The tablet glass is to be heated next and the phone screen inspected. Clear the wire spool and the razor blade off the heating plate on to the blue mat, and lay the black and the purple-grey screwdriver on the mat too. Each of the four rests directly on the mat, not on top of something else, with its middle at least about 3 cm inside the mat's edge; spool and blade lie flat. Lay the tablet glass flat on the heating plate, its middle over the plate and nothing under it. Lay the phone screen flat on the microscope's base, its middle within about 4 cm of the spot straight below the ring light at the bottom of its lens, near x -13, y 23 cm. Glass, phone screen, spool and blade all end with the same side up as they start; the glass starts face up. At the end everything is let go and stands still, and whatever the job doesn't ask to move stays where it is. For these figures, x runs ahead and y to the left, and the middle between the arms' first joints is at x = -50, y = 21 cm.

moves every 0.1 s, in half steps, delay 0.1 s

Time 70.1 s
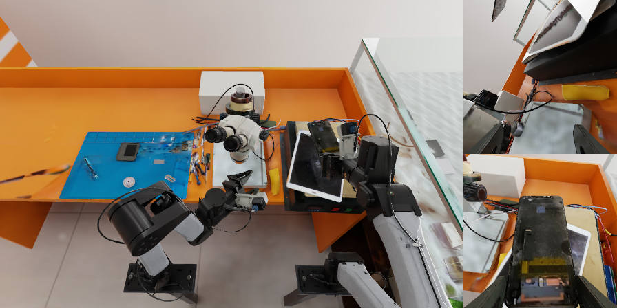C555 R568648350490557581599497514071 L516680349569514571535580451070

R462552453484504499490 L440480521486462483460
R459554449484502499490 L436482522484460481460
R470554458484504499490 L442476521490464483477
R470552458486504497490 L438478521488462481500
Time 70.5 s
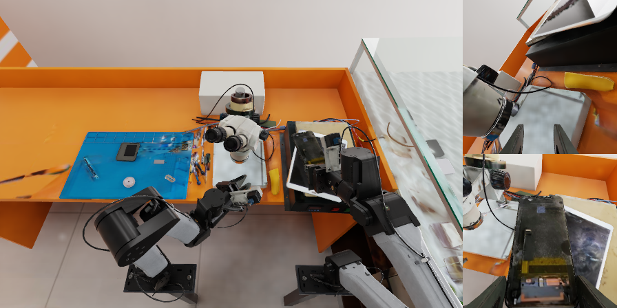C555 R559650343485559579598497520071 L511681350561519577545571446030

R464554455486504497490 L428486524484458481500
R477552466488506497490 L438480521493464485500
R479552468488508495490 L434478522492462483500
R471554464489504493490 L428488522486460483500
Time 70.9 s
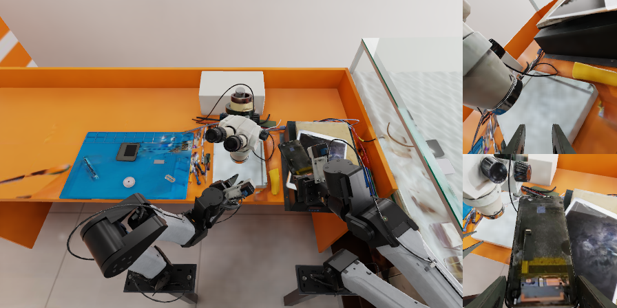C555 R550651336480560577597499526071 L505683352551526582558560445028

R477552470489504493490 L437482519493464485500
R478556474489508493490 L437480519492464483500
R468562473489506491490 L433486520488462483500
R474562476489506491490 L439480519495466484500
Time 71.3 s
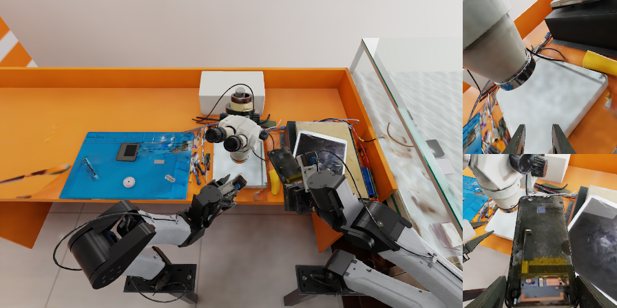C555 R540653330473561575594500533071 L497686354541535584570548446028

R474568478491506489490 L444472523496464482500
R468570479493506491490 L442478523492462483500
R470568480493504489490 L446472525497466484500
R471576488493508491490 L450460530498464480500
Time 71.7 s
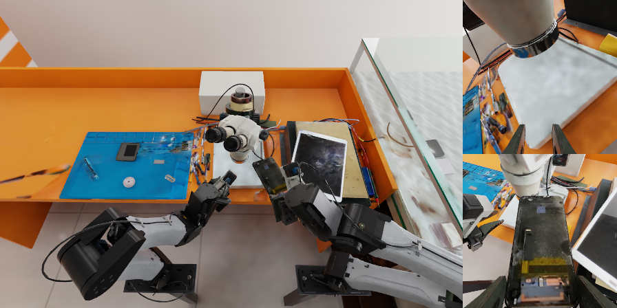C555 R531659325471564571593500538071 L490689354531543585580536452028

R469582493495508492490 L451460532498464480500
R475584494495508490490 L454460530500466482500
R482592504493508489490 L453460532498464482500
R481598512495508488490 L451462532496464482500
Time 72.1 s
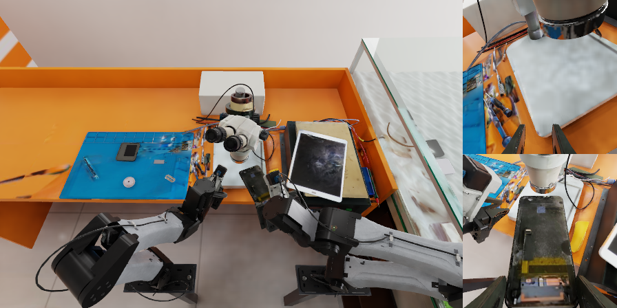C555 R522668325470565570592501538071 L484691356523551583588525460028

R491588511495508488490 L457458532501468484500
R498594518495508486490 L459458534500466482500
R494592529497506490490 L457464534494466482500
R504582524495506486490 L467460533501472486500
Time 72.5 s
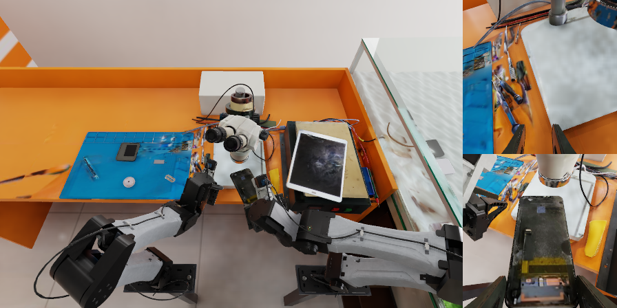C555 R514676328468563571593505537071 L477692358513559580596514474028

R515586533496506482490 L469464535499472484500
R508580547501504488490 L465474535491470485500
R511584563505504488490 L461478539485464483500
R520586567504502482490 L464476543484462481500
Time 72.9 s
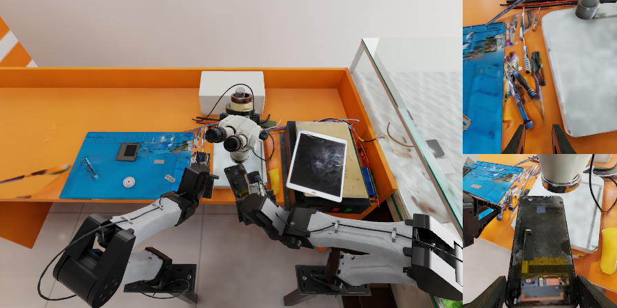C555 R510682337468559574594507534071 L471694361505568573599504489028

R528572540500500480490 L477470536497474486500
R531572537498496478490 L479474536495474486500
R530570544499494484490 L477480532491474489500
R531570535494496482490 L479476534495478490500
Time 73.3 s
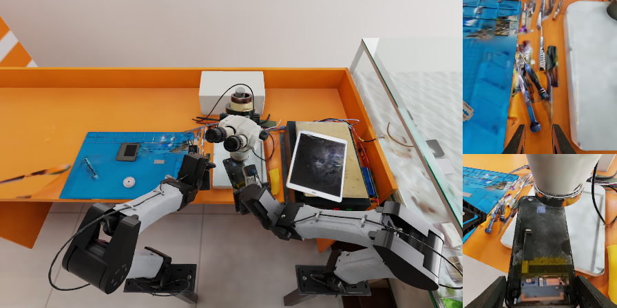C555 R509685346469555578594506534071 L468695363501576565600496503028

R532580523490494481490 L481476536495478490500
R526574518493494485490 L481480534493478493500
R526574520493494487490 L481482534493478493500
R529576510491496485490 L482486530497482494500
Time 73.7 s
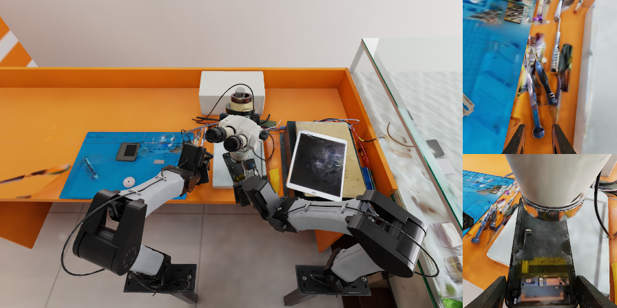C555 R509690355468553578593504536071 L466697366499584554598490519028

R528572502489496485490 L484488529500484496500
R528566498489498485490 L486490525500488498500
R528562498489498487490 L486488525500490500500
R528554496491500489490 L486482523506494501500
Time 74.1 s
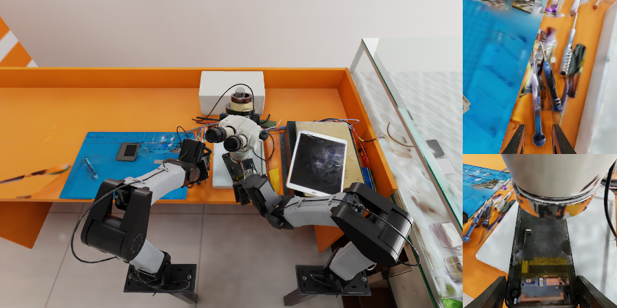C555 R509694357467554577593502538071 L465700367498588548595487528028

R528550494491500489490 L488482523508496503500
R527550492491502489490 L488484521508498505500
R527552492491502489490 L488488521509498507500
R529548491491502491490 L488484523511500507500
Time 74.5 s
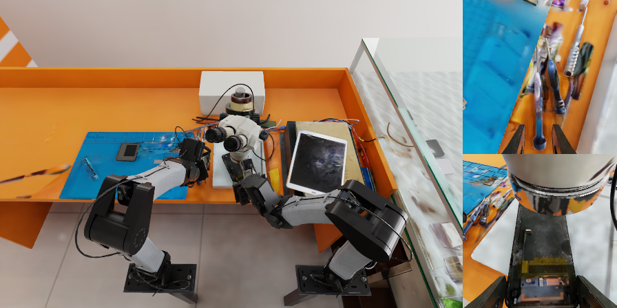C555 R509696357467554577592502538071 L465702367499589546594486530028

R529544491491502491490 L488478525513502507500
R531542489491502491490 L488474525513502507500
R531544489491502489490 L488474523513502509500
R531544487491502489490 L488474523513502509500
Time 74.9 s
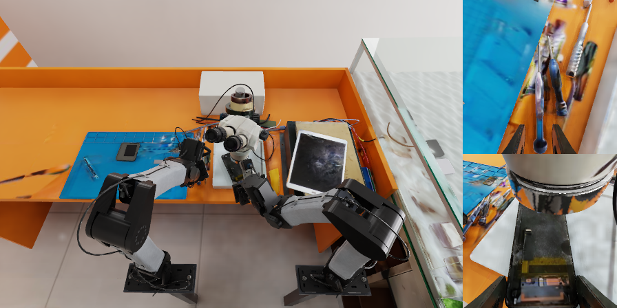C555 R508696358467554577592502538071 L465703367499589545594485531028

R531544487491502489490 L488472523513502509500
R531542489491502489490 L488472523513502509500
R531542489491502489490 L488472523513502509500
R531542489491502489490 L488472523513504509500
R531542489491502491490 L488472523513504509500
R531542489491502491490 L488474521513502509500
R525538488491502491490 L490474521513504509500
R521530490493502493490 L490474521513504509500
R519528490493502493490 L490474519513504509500
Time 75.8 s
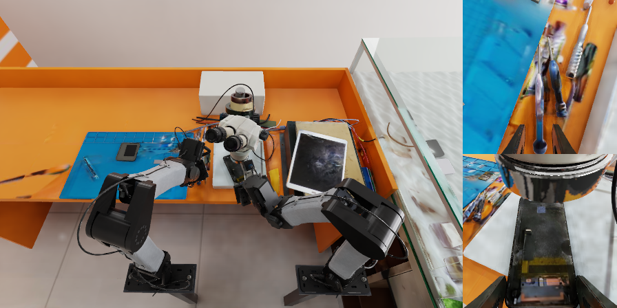C555 R510698358468556577593501538071 L465703367499589545594485532028

R519528490493502493490 L490476519511504509500
R519528490493502493490 L490476519511504509500
R519528490493502493490 L490476519511504509500
R519528490493502493490 L490476519511504509500
R519526490494502495490 L490476519511504509500
R516520495 L490476519511504509500
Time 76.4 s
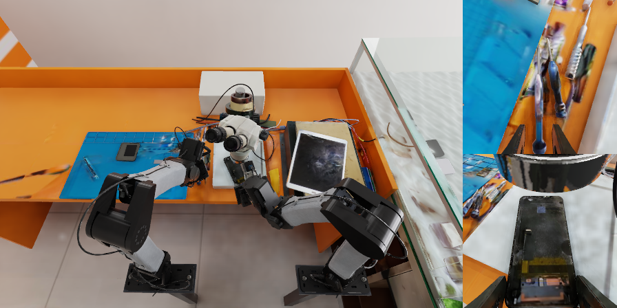C555 R511700357469557576593500538071 L465703368499589546594485531028

R508510497 L489478517511502509500
R504506498 L491482511509500507500
R504506500 L493484507506500503500
R504506500 L496486504
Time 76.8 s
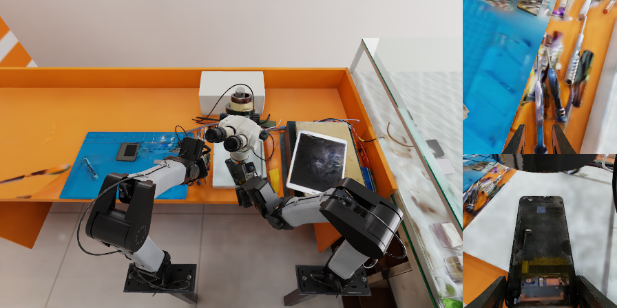C555 R512701357470558576593500537071 L464701369497588548595487530028

R504506500 L496486504
R504506500 L498488504
R504506500 L498488504
R504506498 L498488504
R504504498500500498519 L498488504
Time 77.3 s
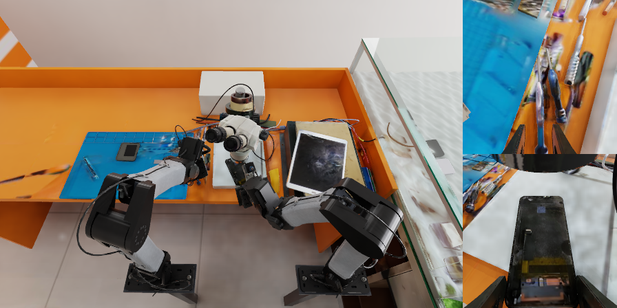C555 R512701357470558576593500537071 L464701369497587548595487530028

R504506498500500498519 L498488504
R504504500500500498513 L498488504
R506504499 L498490502
R506504499 L498492502
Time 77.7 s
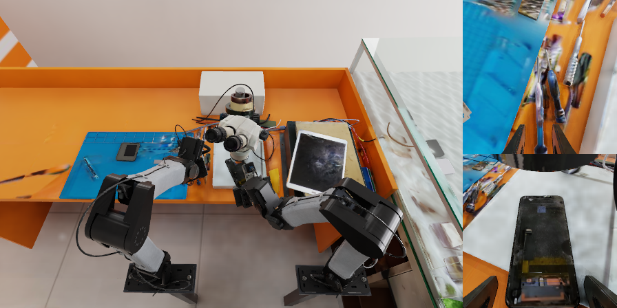C555 R512701357470558575593500537089 L464700370497587550595487529028

R506504499
R507496493 L498510500500496500500
R509488485 L498520502500492500500
R516470471 L496536500498490500500
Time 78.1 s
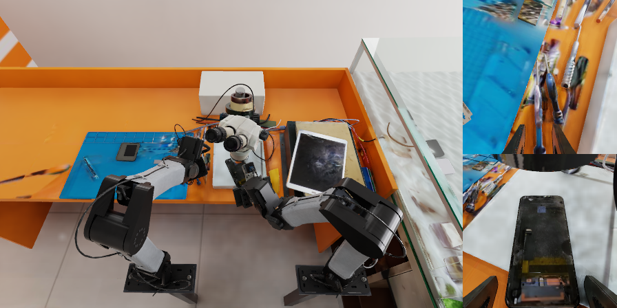C555 R512701356470559575593499538089 L464699371497585552594486529028

R518450456 L493554493494488501500
R506436449508502503500 L494566482490490501500
R487428447514502505500 L494568474488492503500
R483434439510500503500 L493564470486494503500
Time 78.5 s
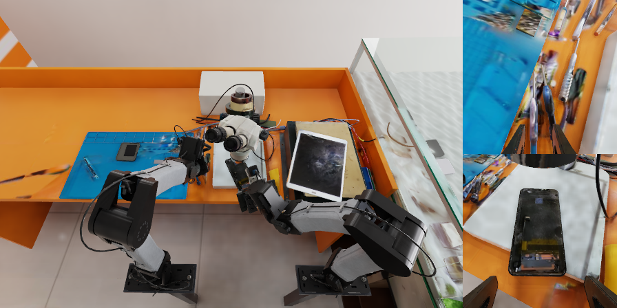C555 R515696349471561574592496539089 L464701374495583555593484532028

R486438435508500503500 L493558470486496503500
R499426444505498508500 L493548470488498501500
R510422457503498510500 L495542470488498501500
R514420471503498514500 L497540470488498501500
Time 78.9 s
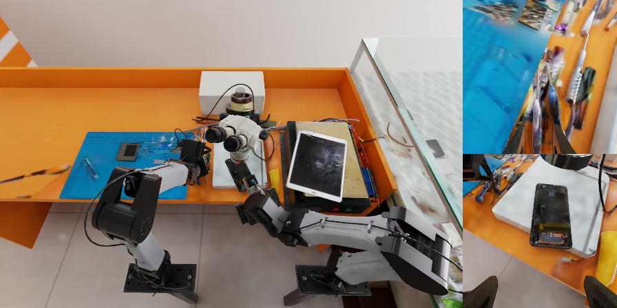C555 R516689337471563572590492543089 L463705374494584554593485533028

R508430481503494516500 L498538472488498501500
R507440489501492514500 L498538472488498501500
R505450492499492512500 L498538472488498501500
R506458495499492510500 L498538472488498501500
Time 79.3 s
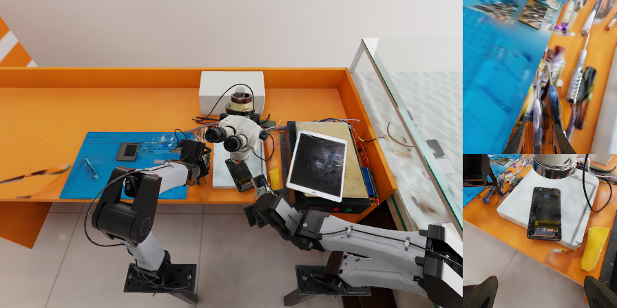C555 R520684334469563571590495544089 L463705374494584554593485533028

R502458498501492510500 L498538472488498501500
R498460498501492510500 L498538472488498501500
R498464500501492508500 L498530476490498501500
R500464502503492508500 L499516486494498501500
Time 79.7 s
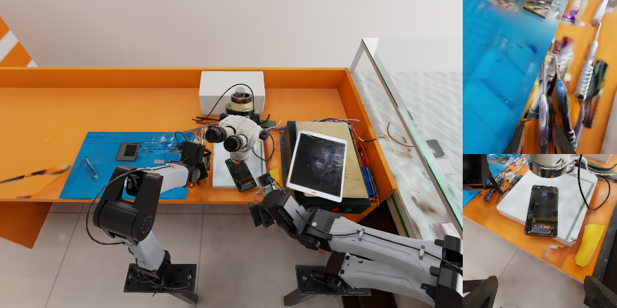C555 R523682333467565569589497546089 L463707372493585552593486535028

R500462504503490510500 L499514488
R498464502503492510500 L499514488
R494472501503492508500 L501514488
R490476499503494506500 L501514488
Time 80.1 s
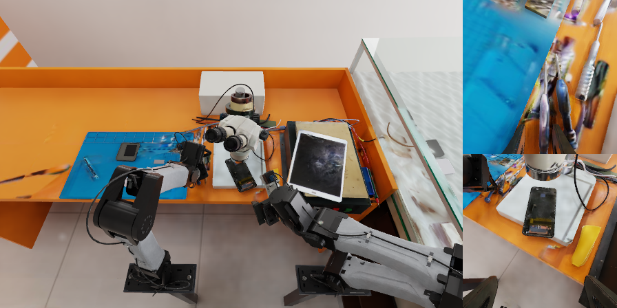C555 R525681334465564568588498547089 L462707372493585552592486535028

R490476499505494506500 L499514488
R492476501505496506500 L499514488494502501500
R492476501505496506500 L501514488494502501500
R492476501505498506500 L501514488494502501500
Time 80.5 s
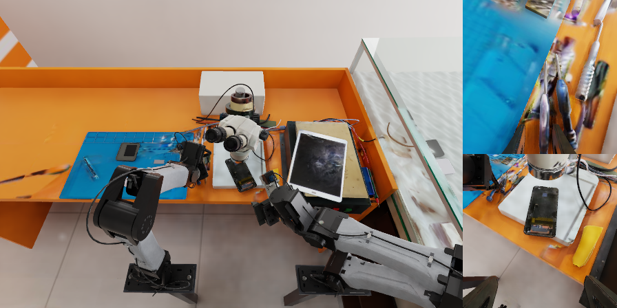C555 R524681334464565567587498549089 L462707372493585552592486536028

R492476501505498506500 L499514488494502501500
R492476501505498506500 L501514488494502501500
R492476501505498506500 L501514488494502501500
R492476501505498506500 L499514488494502501500
R492474501505498506500 L501514488494502501500
R492476501503498506500 L501514488494502501500
R494480503 L501514488494502501500
R492480503 L499514488494502501500
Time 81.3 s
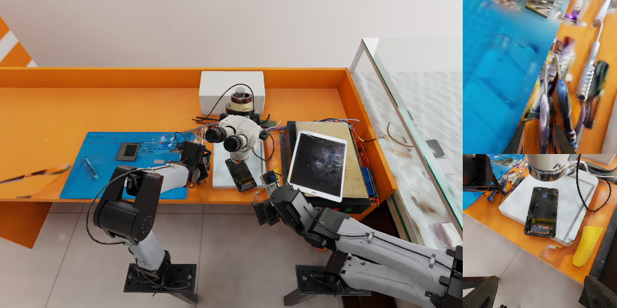C555 R525680333463564567587499549089 L462707372493585552592486536028

R490480503503498506500 L501514488494502501500
R492478503505498506500 L501514488
R492478503504498504500 L499514488
R492480503 L499514488
R492482503 L501514488
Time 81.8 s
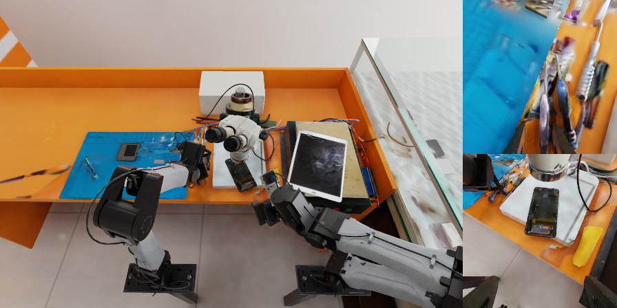C555 R525680333463564567587499549089 L462707372493585552592486536028

R492482505 L501514488
R492482505 L501514488
R492482505 L499514488
R492480505 L501514488
R492482503 L501514488494502501500
R492480503 L501514488494502501500
R492482505 L501514488494502501489
R492482505 L499514488494502501489
R492482505 L501514488494502501494
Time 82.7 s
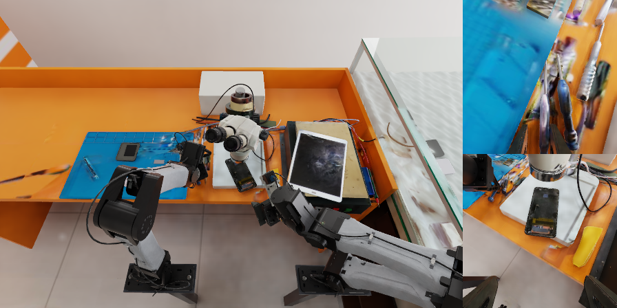C555 R525680333463564567587499550089 L462707372492585552592486536021

R492480503 L503512490
R492482503 L505512490
R492482505 L505512490
R492482505 L505512490494502499483
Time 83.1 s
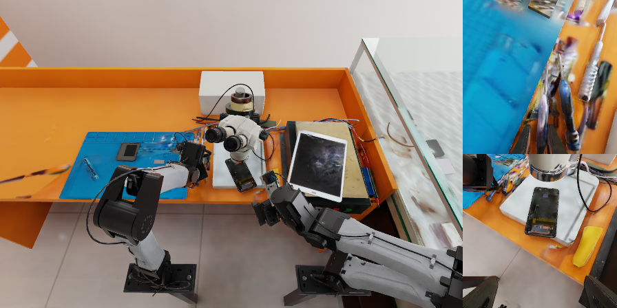C555 R525680333463564567587499550089 L462708372492585552592487536018

R492482505 L505512490494502499483
R492482503 L501512490496502500489
R492482503 L499512490496502500489
R492482505 L499512488494502501489
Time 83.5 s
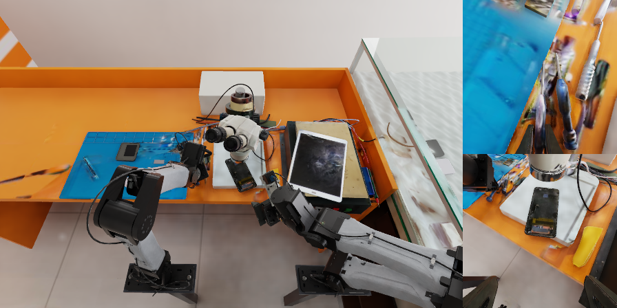C555 R525680333463564567587499550089 L463708372493585552593486535013

R492482505 L499512488494500501490
R492482505 L499512490
R492482503 L499512490
R492482503 L499512490
R492480505 L499512490
R492482505 L499512490
R492482505 L499510490
R492482505 L499510492
R492482505 L499510492
R492482503 L499510492
R492482503 L499510492
R492482503 L499510492
R492482505 L499510492
R494482505 L499510492
R496486504 L499510492
R496488502 L499510492
R496488502 L499510492
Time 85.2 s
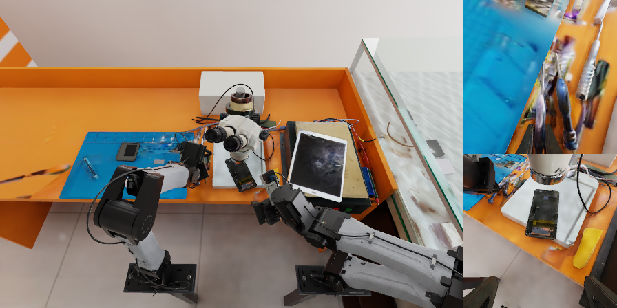C555 R524679334462564567587499550089 L463708372493585552593486535013

R496488502 L499510492
R496490502 L499510492
R496490500 L499510492
R496490500 L499510492
R496490500 L499510492
R496490502 L499510492
R496490502 L499510492
R496490502 L499510492
R496490502 L499498492
R496490502 L499484492
R496490502 L501452494
R498492502 L500420496
R498492502 L495394510506504497490
R498492500 L491372531518506496490
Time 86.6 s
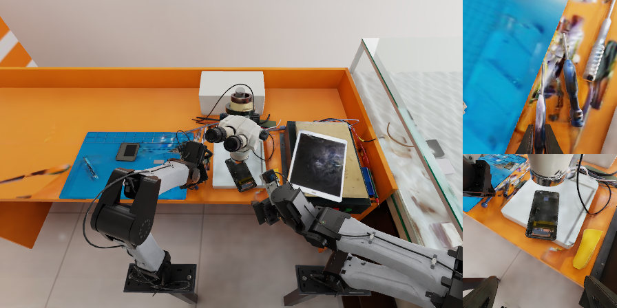C555 R524678334462563567587499550089 L462705365491591541593494535013

R496492500 L465382541522512496490
R498492500 L443404537520520498490
R498492500 L440428527516524501490
R498494500 L440442521514528503490
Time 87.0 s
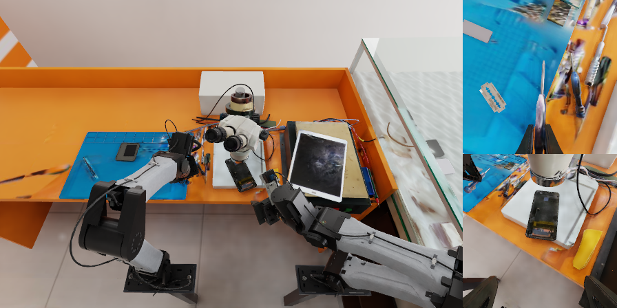C555 R524678334462563568587499550089 L452695367492590544594492533013

R498494500 L435450516512530505490
R498494502 L426458508512530505490
R498494502 L444464507510526505490
R498494502 L446470505510528505490
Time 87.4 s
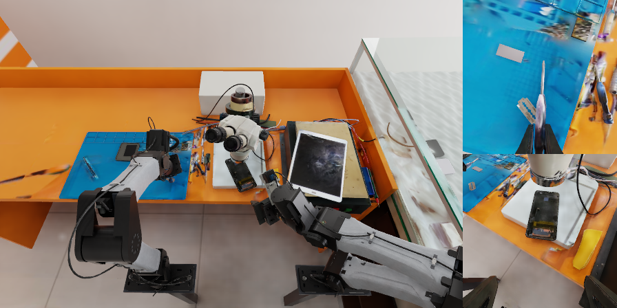C555 R524678334462563568587499550089 L439694367493589544596494526013

R498494500 L440472505510530505490
R498494500 L424476503512528505490
R498494500 L444476505512526505490
R498494502 L448488506513530507490
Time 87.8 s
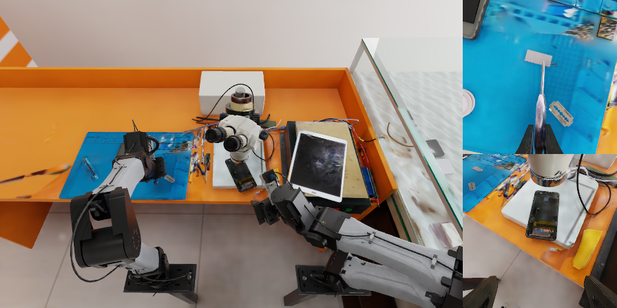C555 R524678334462563568587499550089 L429694365495590544598496520013

R498494502 L447498509513532507490
R498494500 L438508507511530507490
R498494500 L457502508508526505490
R498494500 L475504512510524505490
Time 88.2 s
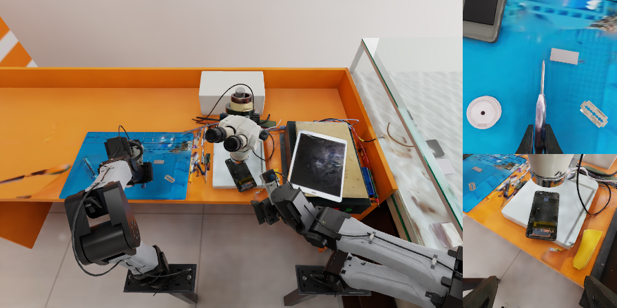C555 R524678334462563568587499550089 L418698363498590544599497510013

R498494502 L483504515512522505490
R500494502 L483510514512518505490
R500496500 L485508511510514503490
R498496500 L487500513510512503490
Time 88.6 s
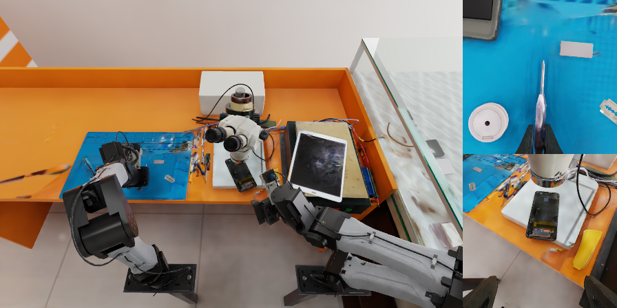C555 R524678334462563568587499550089 L416703363500590544600499503013

R498496500 L489496515510510503490
R498496500 L491494517510508503490
R498496500 L495494516510508503490
R498496500 L495494516512506501490
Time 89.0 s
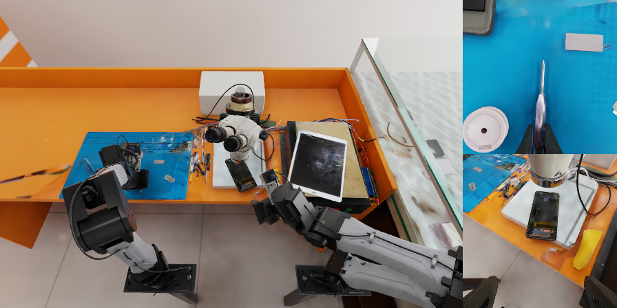C555 R524678334462563568587499550089 L415706363500590544600499501013

R500496500 L495494514510506501490
R500496500 L495494512508504501490
R500496500 L497494510508504501490
R500496500 L497494510506504501490
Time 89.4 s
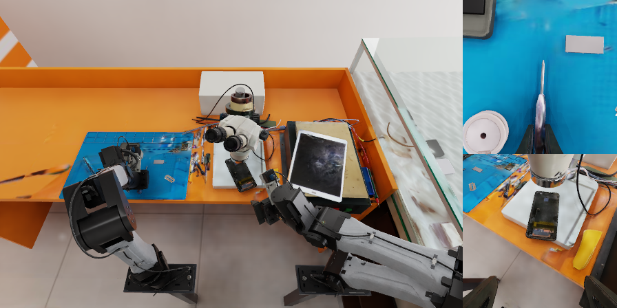C555 R524678334462563568587499550089 L415706364500589546600499500013

R500496502 L497494508506504501490
R500496500 L497494508506504501490
L497492508506504501490
L497492508506504501490
L497492508506504501490
L497492508506504501490
L497492508506504501516
L497492508506504501516
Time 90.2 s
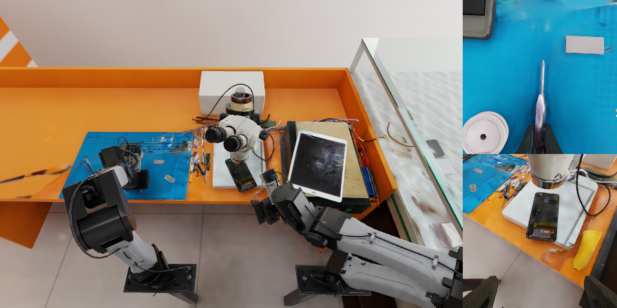C555 R524678334462563568587499550089 L415707364500589546600499500014

L497492510506504501513
L495488510506502501500
L493488511506502501500
L493488511506502501500
